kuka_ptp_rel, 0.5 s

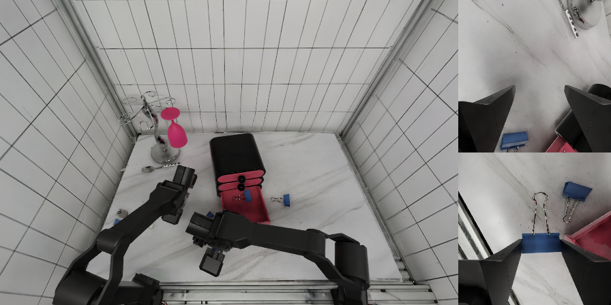R joints 71 115 91 -54 6 2, 157 94 81, 17 15 -97, 92 -38 10, 47. L joints -18 84 49 -28 -16 -85, 333 242 86, 51 13 -85, 82 -37 43, 67. Camera -41 58 802, 64 0 -77, 0 -100 0

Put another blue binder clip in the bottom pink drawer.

R: PTP_REL {A1 -4.03, A2 -0.87, A3 0.53, A4 -1.43, A5 -0.96, A6 7.18}
R: GRIP(36.1)
L: GRIP(67.5)
